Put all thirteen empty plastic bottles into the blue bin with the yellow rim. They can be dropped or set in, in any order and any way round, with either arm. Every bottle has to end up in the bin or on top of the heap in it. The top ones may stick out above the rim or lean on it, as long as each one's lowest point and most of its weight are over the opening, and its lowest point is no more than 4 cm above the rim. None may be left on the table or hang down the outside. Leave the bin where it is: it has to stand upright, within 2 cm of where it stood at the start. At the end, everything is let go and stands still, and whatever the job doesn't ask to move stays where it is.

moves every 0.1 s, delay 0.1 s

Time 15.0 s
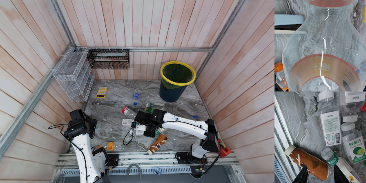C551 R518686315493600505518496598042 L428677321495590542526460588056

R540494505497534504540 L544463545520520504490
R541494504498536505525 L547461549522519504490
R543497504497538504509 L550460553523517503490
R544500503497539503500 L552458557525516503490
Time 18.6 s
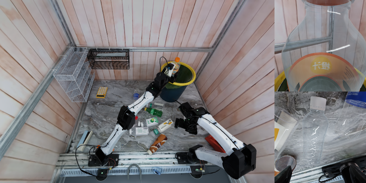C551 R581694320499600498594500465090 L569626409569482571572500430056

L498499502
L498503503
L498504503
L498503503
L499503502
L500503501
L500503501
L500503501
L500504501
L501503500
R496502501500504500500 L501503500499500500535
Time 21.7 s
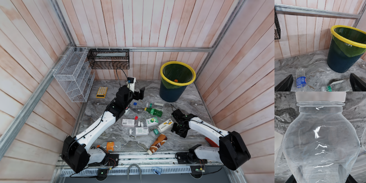C551 R577715320499600498588500452054 L497638375544521587590483459090

R501504500 L418549467475482508500
R501504500 L420551465474482508500
R500504500 L421553463473482507500
R500504499 L423552462473482506500
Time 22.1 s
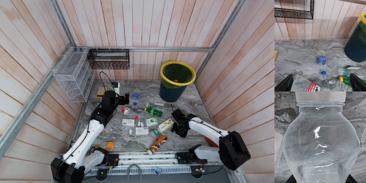C551 R577715320499600498588500452054 L470646368524539589597483482090

R500504500 L426553460473482505500
R501504500 L429552459473482504500
R501504500 L433550458474482504500
R501504500 L436547458474482504500
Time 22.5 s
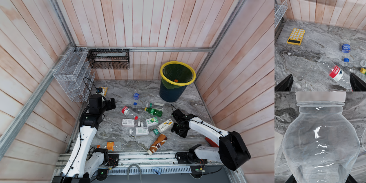C551 R577715320499600498588500452054 L444657359501558582598485509090

R500504500 L438545458475483503500
R500504500 L442542460475484502500
R500504500 L446541462476485501500
R501504500 L455536467477487500500
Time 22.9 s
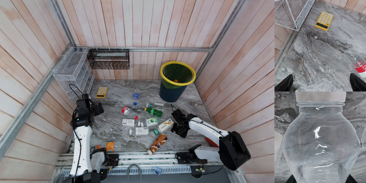C551 R577715320499600498588500452054 L421667348481573566593492535090

R501504500 L461529470480488499500
R501504500 L478518479486494499500
R500504499 L490508486492498500500
R500504500 L499502490495501501500
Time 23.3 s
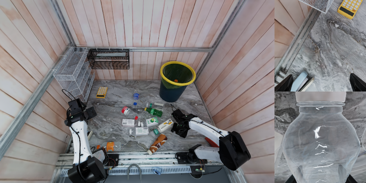C551 R577715320499600498588500452054 L409676342475583550588498547090

R501504500 L500500492496500501500
R501504500 L500500492497500500500
R501504500 L500501493
R500504499 L501501493
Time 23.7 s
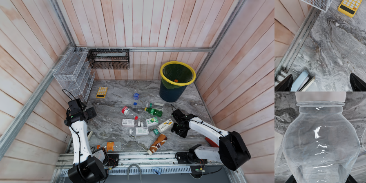C551 R577716320499600499588500452054 L409676341475584549589499546090

R500504500 L501501495
R500504500 L500500497
R501504500
R501504500
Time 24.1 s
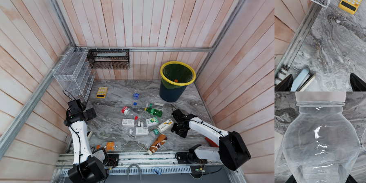C551 R577716320499600499588500452054 L409676339476585547589499546090

R501504500
R500504500
R500493500
R501482500
R501460500
R500439501
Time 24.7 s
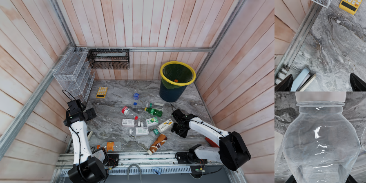C551 R577714320499600498588500452054 L409676339476585547589499547090

R499424511505498500490
R502422514508496499490
R506425520511495498490
R509426527514493497490
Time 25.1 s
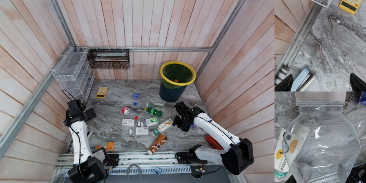C551 R574693327496600507588507452054 L409676339476585547589499547090

R510424535518491496490
R510424541520491496490
R509426546521490495490
R509427549522490494490
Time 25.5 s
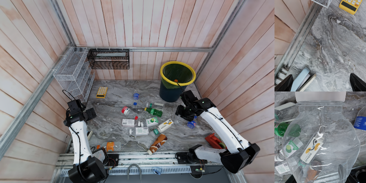C551 R574670340493596527590517460054 L409676339476585547589499547090

R508426552523490494490
R507425554524490494490
R506425556525490494490
R505425557526490493490
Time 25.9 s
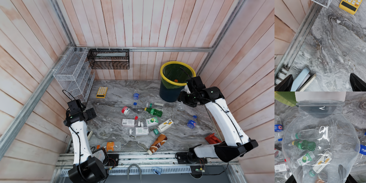C551 R575648357492588547593524472054 L409676339476585547589499547090

R505427559526490493490
R504428561527490493490
R503433564528490493490
R500437565529490493490
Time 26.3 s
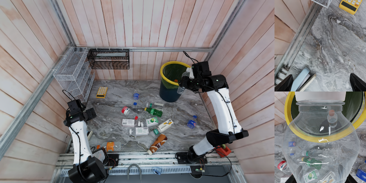C551 R575629377491575565596525485054 L409676339476585547589499547090

R498449570530490493490
R496457575531490493490
R495475579531490492490
R493485584532490492490
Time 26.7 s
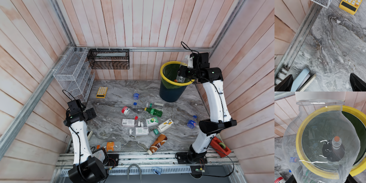C551 R575622397489562578598521497054 L409676339476585547589499547090

R491500582532491491490
R490506581533491491490
R490509572533492492490
R491504565533493493490
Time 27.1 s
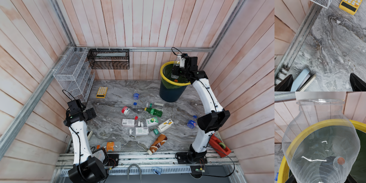C551 R573636419487552584599512508054 L409676339476585547589499547090

R495490545530495496490
R498477528526497498490
R500464515522498499490
R502457510519499500490
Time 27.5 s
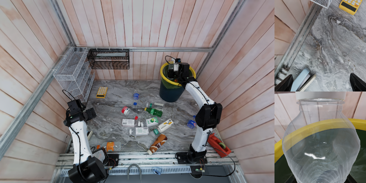C551 R570649430484542589599506514054 L409676339476585547589499547090

R502458507516500500490
R503462505514500500490
R503465504512500500490
R503467504512500500490
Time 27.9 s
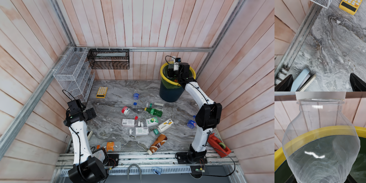C551 R570647432484537591599506515054 L409676339476585547589499547090

R503469503510500500490
R503473502509500500490
R501478500506500500490
R500481499505500501490
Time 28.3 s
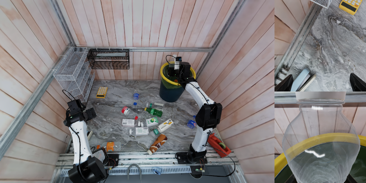C551 R571643433484532593599504515054 L409676339476585547589499547090

R500484498503500501490
R500489498
R500493497
R500497497
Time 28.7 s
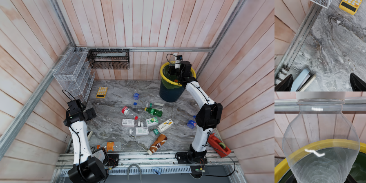C551 R571639434484528595599504515054 L409676339476585547589499547090

R500500498
R500503499
R500505500
R499505500
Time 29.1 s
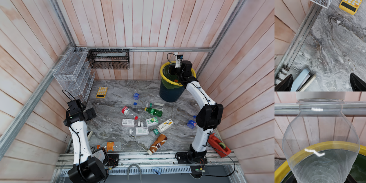C551 R571637433484527595599504516054 L409676339476585547589499547090

R499505500
R500505500
R500505500
R500504500
R500503500
R499503500
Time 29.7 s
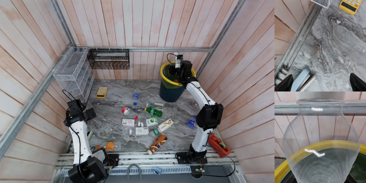C551 R571638433484528595599504516054 L409676339476585547589499547090

hold
hold
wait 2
R500501500500500500538
R500501499500500500538
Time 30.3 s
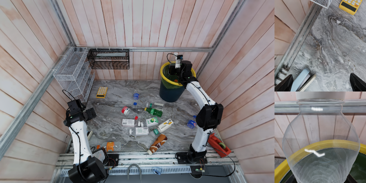C551 R571638433484528595599504516056 L409676339476585547589499547090

R501498493500500500532
R502495487
R506483469
R508473454
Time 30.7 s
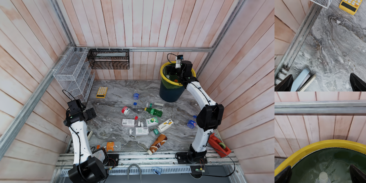C551 R571637431484528595599504516090 L409676339476585547589499547090

R496475441498496498500
R482482436496491495500
R466503435492486492500
R450522436488482489500
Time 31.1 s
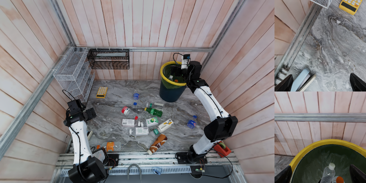C551 R571623413481524595598504518090 L409676339476585547589499547090

R442538437486479487500
R441543437485478486500
R443548437486477486500
R444549437487477486500
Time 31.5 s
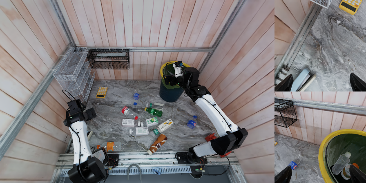C551 R553626392464534587592498539090 L409676339476585547589499547090

R445554438487477487500
R446557440487477487500
R447560442487477487500
R448561442487477487500
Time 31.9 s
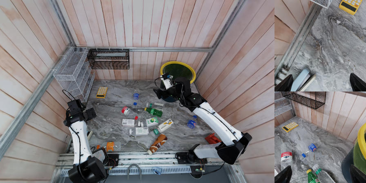C551 R534637372448546572579495561090 L409676339476585547589499547090

R448561442488477487500
R449560442488477488500
R449561443488477488500
R448564444488477487500
